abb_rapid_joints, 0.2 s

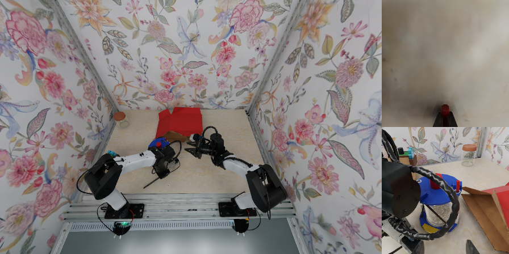R joints 25 82 37 26 -45 -13, 296 -38 180, 31 92 -23, 95 -32 -1, 41. L joints -44 96 55 -49 0 10, 197 119 13, -1 1 -100, -81 -59 0, 6. Camera -121 -50 881, 63 -1 -78, -2 -100 0
T_ROB_R: MoveAbsJ [24.8,81.7,36.9,26.1,-45.3,-12.8], vmax, fine, tool0;
T_ROB_R: g_MoveTo 40.5;
T_ROB_L: MoveAbsJ [-43.5,96.3,55.2,-49.1,-0.1,10.4], vmax, fine, tool0;
T_ROB_L: g_MoveTo 5.9;

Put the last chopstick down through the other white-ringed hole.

T_ROB_R: g_MoveTo 40.3;
T_ROB_L: MoveAbsJ [-43.0,95.1,56.2,-52.8,0.2,10.4], vmax, fine, tool0;
T_ROB_L: g_MoveTo 0.0;
